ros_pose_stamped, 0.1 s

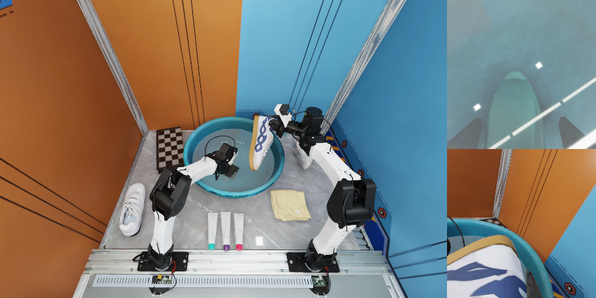R 492 -129 344, 54 84 -7, 82 -50 29, 13. L 418 33 54, 42 -28 -87, -55 -84 0, 80. Camera -124 57 882, 64 1 -77, 1 -100 0
right_pose: {position: {x: 0.4924, y: -0.1292, z: 0.3438}, orientation: {x: -0.585, y: -0.440, z: -0.640, w: 0.235}}
right_gripper: {position: 0.0134}
left_pose: {position: {x: 0.4178, y: 0.0334, z: 0.0539}, orientation: {x: 0.926, y: -0.275, z: 0.248, w: 0.076}}
left_gripper: {position: 0.0797}

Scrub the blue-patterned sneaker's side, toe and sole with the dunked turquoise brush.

right_pose: {position: {x: 0.4927, y: -0.1293, z: 0.3436}, orientation: {x: -0.585, y: -0.440, z: -0.640, w: 0.235}}
right_gripper: {position: 0.0000}
left_pose: {position: {x: 0.4224, y: 0.0346, z: 0.0532}, orientation: {x: 0.926, y: -0.275, z: 0.248, w: 0.076}}
left_gripper: {position: 0.0799}
